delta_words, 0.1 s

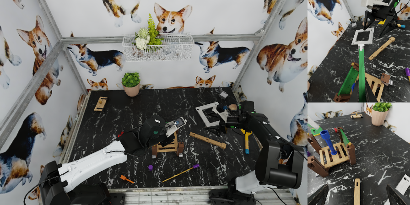R 282 709 464, -83 44 35, 40 2 92, 94. L 80 621 373, 65 48 59, 48 35 -81, 8. Camera 891, -1 76 64, 100 1 0

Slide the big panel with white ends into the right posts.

R up 3 away 1 tipaway 1 open 1 L right 3 up 5 away 18 tipnear 4 ccw 16 tipright 3 close 8
